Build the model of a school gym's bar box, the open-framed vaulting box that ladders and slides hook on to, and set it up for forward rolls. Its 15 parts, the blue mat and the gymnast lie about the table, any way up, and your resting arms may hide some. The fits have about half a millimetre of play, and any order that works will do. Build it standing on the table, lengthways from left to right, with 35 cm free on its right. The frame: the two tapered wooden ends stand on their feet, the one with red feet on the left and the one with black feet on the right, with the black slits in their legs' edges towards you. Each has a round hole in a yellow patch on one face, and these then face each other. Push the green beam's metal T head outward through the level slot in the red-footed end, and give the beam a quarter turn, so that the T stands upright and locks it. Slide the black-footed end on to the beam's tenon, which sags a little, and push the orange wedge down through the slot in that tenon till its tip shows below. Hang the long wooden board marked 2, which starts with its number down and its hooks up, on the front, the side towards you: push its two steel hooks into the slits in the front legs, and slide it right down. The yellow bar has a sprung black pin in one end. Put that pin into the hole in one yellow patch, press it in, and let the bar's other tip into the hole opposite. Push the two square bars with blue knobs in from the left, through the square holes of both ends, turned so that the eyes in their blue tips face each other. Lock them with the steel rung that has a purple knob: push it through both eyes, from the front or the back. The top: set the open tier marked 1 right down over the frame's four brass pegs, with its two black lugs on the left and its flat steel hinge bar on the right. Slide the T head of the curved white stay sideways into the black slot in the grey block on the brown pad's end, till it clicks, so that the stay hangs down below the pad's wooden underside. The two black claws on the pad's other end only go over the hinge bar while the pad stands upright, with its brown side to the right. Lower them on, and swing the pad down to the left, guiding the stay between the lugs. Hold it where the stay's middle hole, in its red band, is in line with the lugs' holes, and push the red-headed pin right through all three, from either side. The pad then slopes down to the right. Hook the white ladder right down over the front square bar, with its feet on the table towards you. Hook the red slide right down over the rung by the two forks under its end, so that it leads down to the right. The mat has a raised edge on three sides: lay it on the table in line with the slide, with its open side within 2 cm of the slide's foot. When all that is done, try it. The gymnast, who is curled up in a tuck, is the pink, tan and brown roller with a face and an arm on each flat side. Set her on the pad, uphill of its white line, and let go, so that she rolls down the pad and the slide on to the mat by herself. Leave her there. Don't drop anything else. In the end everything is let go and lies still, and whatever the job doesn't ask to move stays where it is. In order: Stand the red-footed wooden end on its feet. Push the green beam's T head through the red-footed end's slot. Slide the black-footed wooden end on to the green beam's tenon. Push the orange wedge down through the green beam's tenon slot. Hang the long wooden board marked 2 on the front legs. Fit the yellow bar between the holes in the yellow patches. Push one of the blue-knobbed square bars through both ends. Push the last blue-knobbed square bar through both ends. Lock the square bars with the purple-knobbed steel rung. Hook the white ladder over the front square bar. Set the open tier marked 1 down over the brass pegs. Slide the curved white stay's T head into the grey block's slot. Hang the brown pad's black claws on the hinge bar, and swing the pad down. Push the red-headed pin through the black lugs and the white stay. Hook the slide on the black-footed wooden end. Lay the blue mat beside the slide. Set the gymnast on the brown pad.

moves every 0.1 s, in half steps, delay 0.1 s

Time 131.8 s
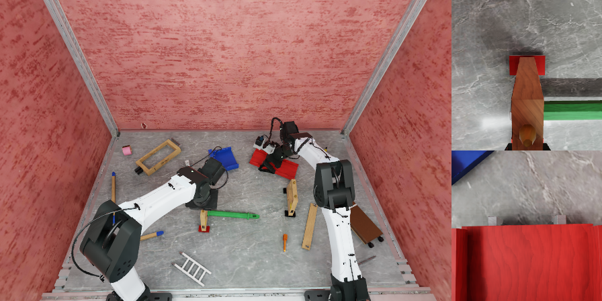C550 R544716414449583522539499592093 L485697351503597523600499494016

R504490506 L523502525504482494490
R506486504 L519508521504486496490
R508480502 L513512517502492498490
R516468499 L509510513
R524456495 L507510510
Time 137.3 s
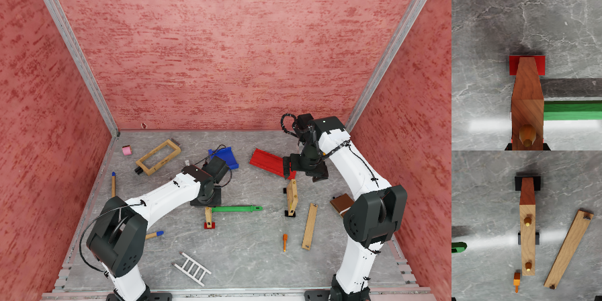C550 R567676365500600500600500492084 L488698354503597526600496502016

R502542502500500498473
R500544508504500500493
R497540514508500500500
R495538518510500503500
R495538520510500503500
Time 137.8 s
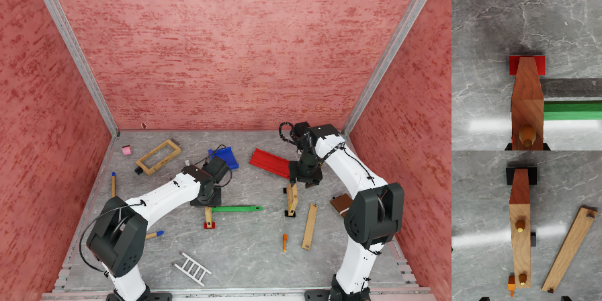C550 R568684363501600496600498492048 L488698354503597526600496502016

R495540518508500502500
R495538518508500500500
R495536518508500500500
R495524518508500500500
R497522516506500502500
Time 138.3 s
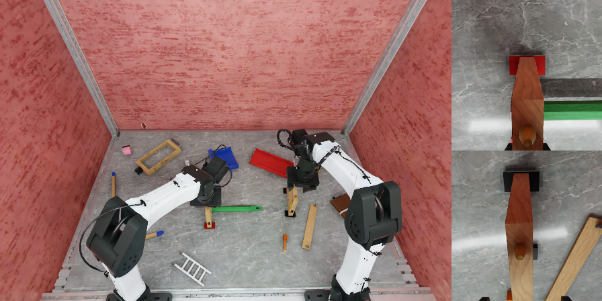C550 R568692363502600496600498492048 L488698354503597526600496502016

R497522516
R499526512
R499520510
R499522510
R499522510
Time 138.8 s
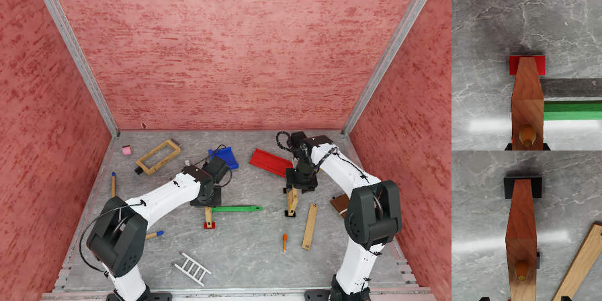C550 R567694364501600498600498492048 L488698354503597526600496502016

R500526508
R500526508
R499520510
R499514510
R499512510
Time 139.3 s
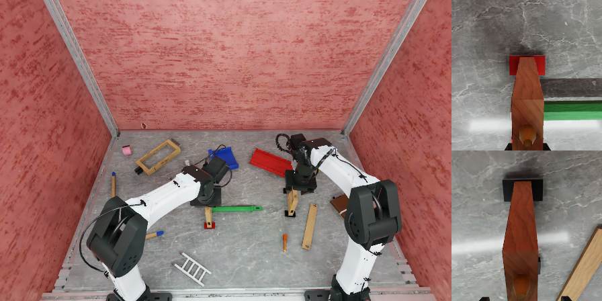C550 R567697364501600498600499492048 L488698354503597526600496502016

R500512508
R500512508
R500512506
R500512506
R500512504
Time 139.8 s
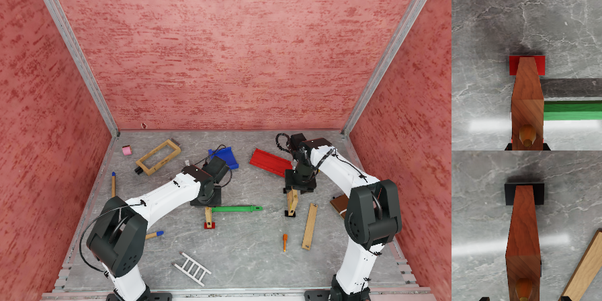C550 R567697365501600499600499492048 L488698354503597526600496502016

R502512504
R502512504
R500512502
R500512502
R500512502
R500510502
R502510504
R502510504
R500510504
R500510504
R500510504
R500510504
R500510504
R500510504
R502510502
R502510502
R500508500
R500506498
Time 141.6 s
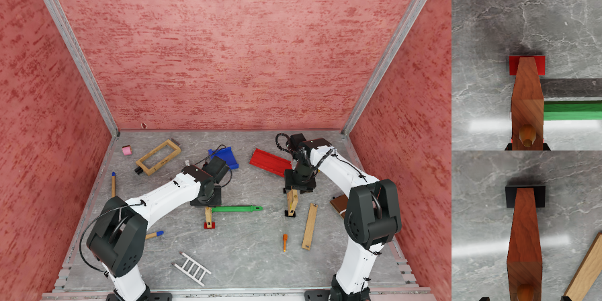C550 R567697365501600500600499492048 L488698354503597526600496502016

R500506498
R500506498
R500506498
R500506498
R500506498
R500506498
R500506498
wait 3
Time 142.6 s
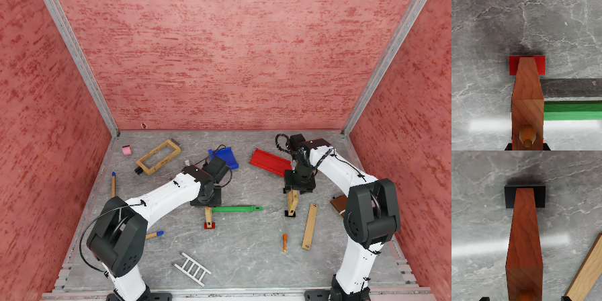C550 R567698365501600499600499492048 L488698354503597526600496502016

hold
R500500500500498500460
R500500500500498500460
R500500500500498500472
R500500500500500500485
R500500500500500500485
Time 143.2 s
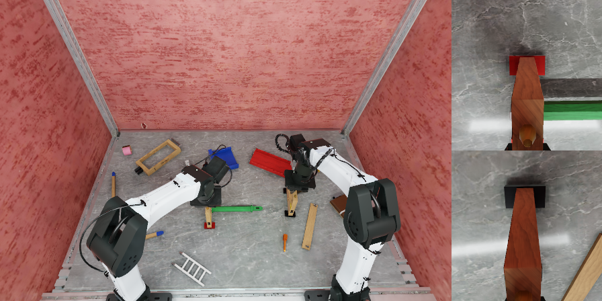C550 R567698365501600499600499492016 L488698354503597526600496502016

R500500500500498500485
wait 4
R500492500
R500486500
R498470500
R496456500
R480438495
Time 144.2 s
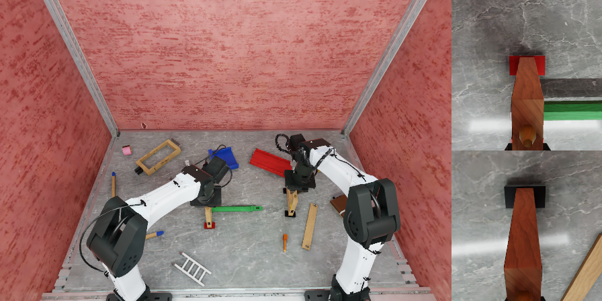C550 R567698365501600498600499493016 L488698354503597526600496502016

R464428490504498500490
R441434477504494498490
R428444464502492498490
R436452462502494498490
R450460467504498498490
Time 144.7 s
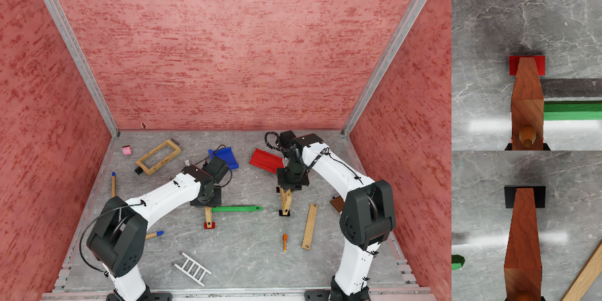C550 R558692362502600498600498500016 L488698354503597526600496502016

R461466476506500498490
R465468480508502498490
R471470482508502498490
R477470485508502498490
R488470491508502498490
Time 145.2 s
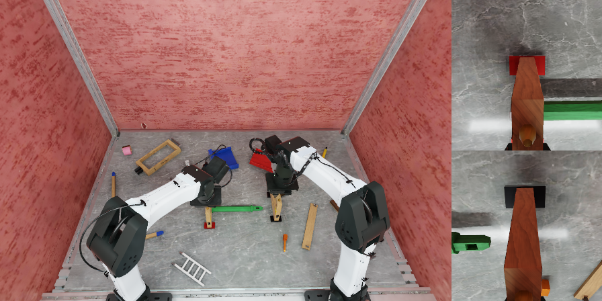C550 R549691357503600496600498503016 L488698354503597526600496502016

R492472494506502496490
R492474494506502496490
R490476491506502496490
R486478491506502498490
R488480491506502498490
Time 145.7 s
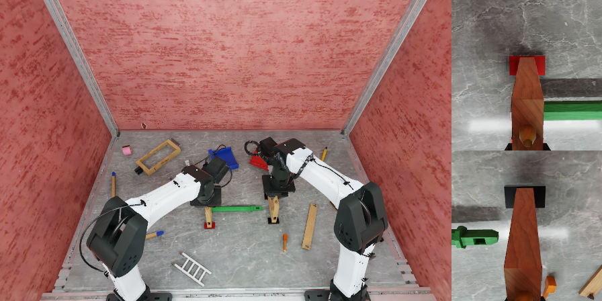C550 R546691355504600496600497505016 L488698354503597526600496502016

R492480494506502498490
R498480496506502498490
R500480498506504498490
R502480500506504498490
R502480500506502498490
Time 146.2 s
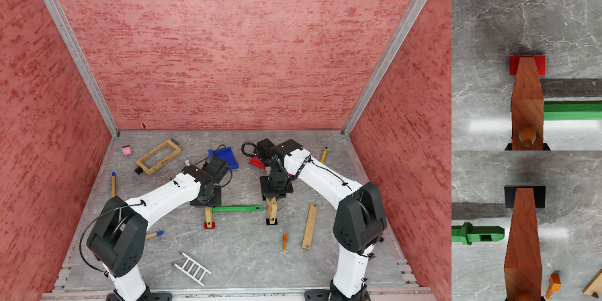C550 R545691354504600497600497505016 L488698354503597526600496502016

R502480500506502498490
R502480500506502498490
R502480500506502498490
R502480500506502498490
R502480500506502498490
R502480500506502498490
R502480500
R502480500
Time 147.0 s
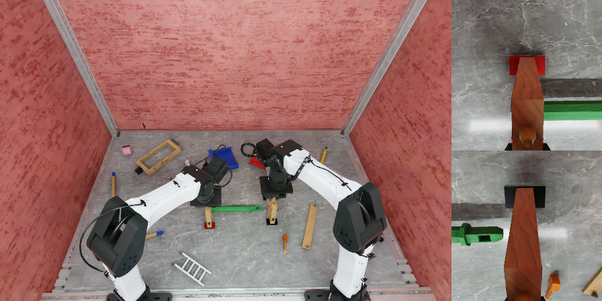C550 R545691354505600497600495504016 L488698354503597526600496502016

R502480500
R500480500
R500480500
R500480500
R500480502
R500480502
R500482502
R500482502
R498482502
R498482502
R500482502
R500482502
R500482502
R500482502
R500476504506500504490
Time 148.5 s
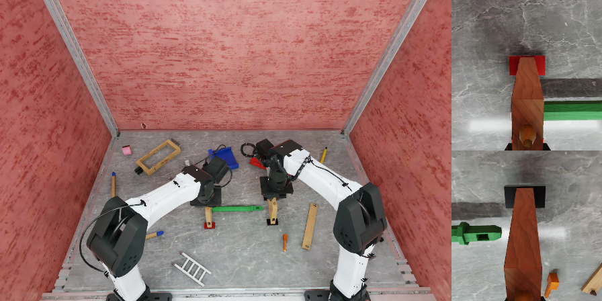C550 R545691354506600497600494504016 L488698354503597526600496502016

R498470504508500504490
R498474506506500504490
R498478506506500504490
R498490504504500502490
R500500502500500500490
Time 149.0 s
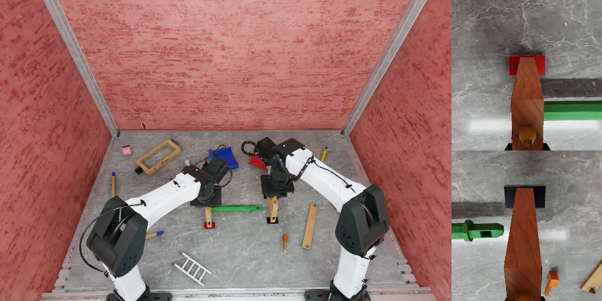C550 R545688354505600499600496504016 L488698354503597526600496502016

R500504502
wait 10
R500508502
R500514502
R500518502
R500520502498500502490
R500522504
R500522504
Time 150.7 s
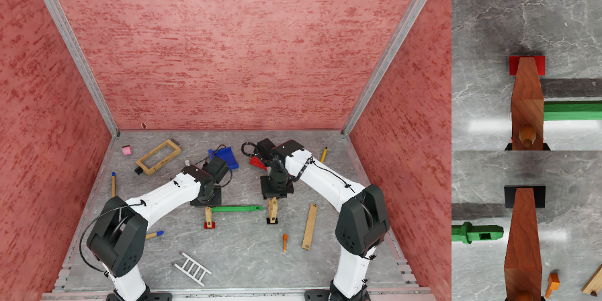C550 R545690354504600499600496504016 L488698354503597526600496502016

R498522504
R496524504498500504490
R496524504
R498526502
R496526504
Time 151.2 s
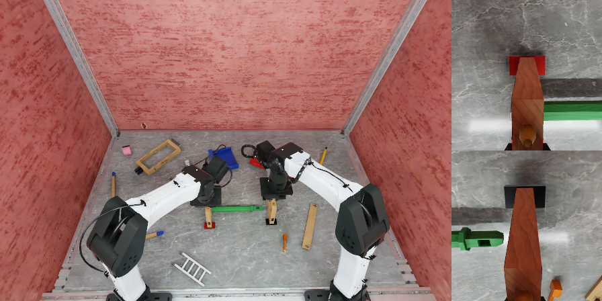C550 R545693354504600500600496504016 L488698354503597526600496502016

R496524504498500504490
R496526504
R498528504496500506490
R498526504496500506490
R492522502496500506490
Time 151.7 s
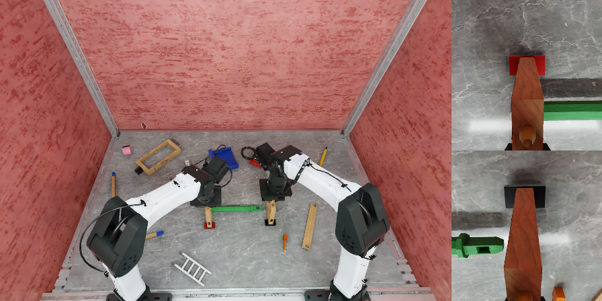C550 R544695355503600501600497504016 L488698354503597526600496502016

R486518501
R482516499
R480516497
R480514497
R476512497
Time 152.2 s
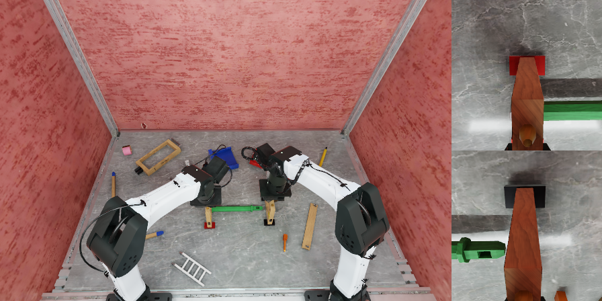C550 R544697355502600501600498503016 L488698354503597526600496502016

R478510499
R482508501
R484506503
R486506503
R486504503
R486506503
R486506503
R486504503
R486506503
R486506503
R486504503
R486506503
R486504503
R486506503
R486506503
R486506503
R486504503
R486504503
R486504503
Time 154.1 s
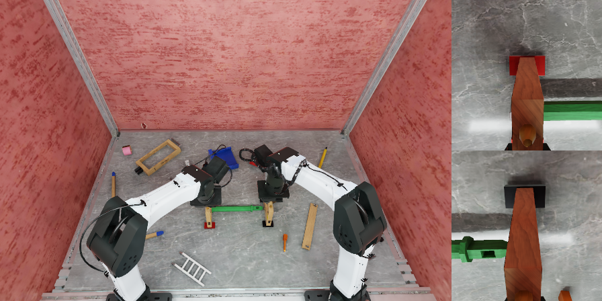C550 R543698354502600500600498503016 L488698354503597526600496502016

R488502503
R488502503
R490502503
R490502503
R492502502
R492500502
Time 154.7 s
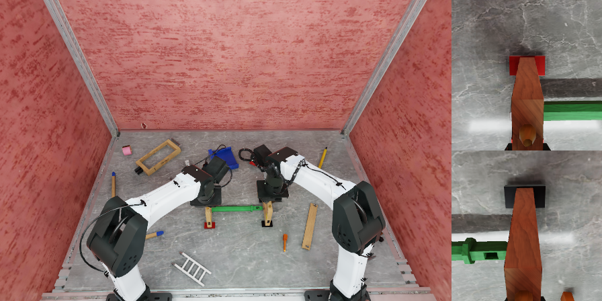C550 R542698355502600499600498503016 L488698354503597526600496502016

R492500502
R492500502
R494502502
R494502502
R496502500
R496500500
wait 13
R498500502
R498500504
R494500504
R494500500
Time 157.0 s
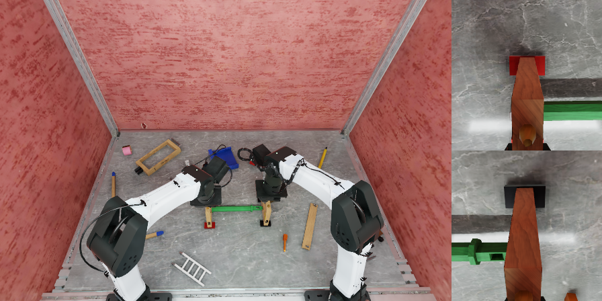C550 R541698355501600499600499503016 L488698354503597526600496503016

R494500498
R494500498
R494500498
R492500498
R492500498
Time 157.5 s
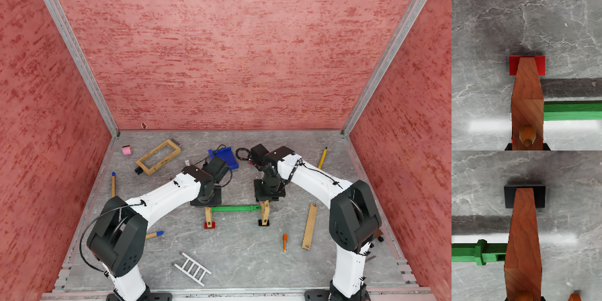C550 R539698355500600499600500503016 L488698354503597526600496503016

R490500497
R494502498
R496502498
R496502498
R496502498
